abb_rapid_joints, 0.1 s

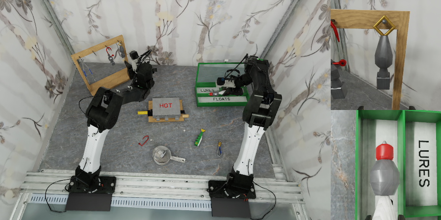R joints -11 138 128 -79 -28 -107, 477 -316 92, 9 47 -88, 99 7 14, 24. L joints -27 131 90 43 -63 -2, 576 191 199, 80 60 1, 60 -80 2, 40. Camera -149 -6 903, 53 0 -85, 3 -100 1
T_ROB_R: MoveAbsJ [-11.1,138.0,127.7,-78.6,-28.4,-106.7], vmax, fine, tool0;
T_ROB_R: g_MoveTo 23.6;
T_ROB_L: MoveAbsJ [-26.7,131.3,89.7,42.9,-63.3,-1.9], vmax, fine, tool0;
T_ROB_L: g_MoveTo 39.8;

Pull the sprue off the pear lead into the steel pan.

T_ROB_R: g_MoveTo 0.0;
T_ROB_L: MoveAbsJ [-26.5,131.7,89.8,42.0,-64.2,-2.0], vmax, fine, tool0;
T_ROB_L: g_MoveTo 40.4;
